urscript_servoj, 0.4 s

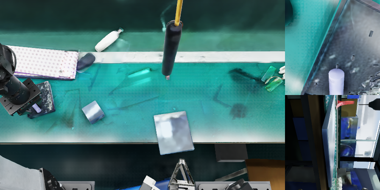R joints 117 142 44 -74 58 83, 85 -104 10, 99 -8 -8, 7 -1 100, 58. L joints 21 97 58 -52 0 -23, 258 347 34, -2 -1 -100, 69 -72 -1, 33. Camera 3 -2 720, 40 1 -92, 0 -100 -1
servoj([2.0401, 2.4749, 0.7619, -1.2889, 1.0080, 1.4570]) # right
rq_move(97) # right
servoj([0.3619, 1.6871, 1.0135, -0.9152, -0.0006, -0.4047]) # left
rq_move(165) # left

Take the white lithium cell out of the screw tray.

rq_move(101) # right
servoj([0.3619, 1.7088, 1.0155, -0.8901, 0.0001, -0.4034]) # left
rq_move(166) # left
